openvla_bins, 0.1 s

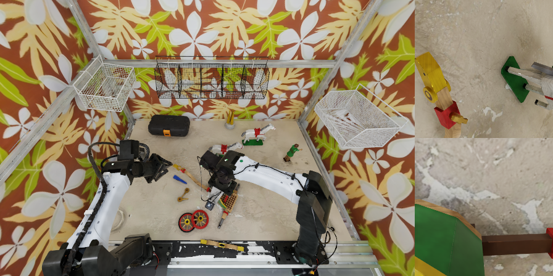R 54 233 716, -7 63 78, -86 -43 27, 5. L -169 125 697, 55 9 83, 55 -79 -27, 36. Camera 799, 0 -63 -78

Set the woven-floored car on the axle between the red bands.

128 129 130 128 128 128 0 128 128 128 128 128 128 99
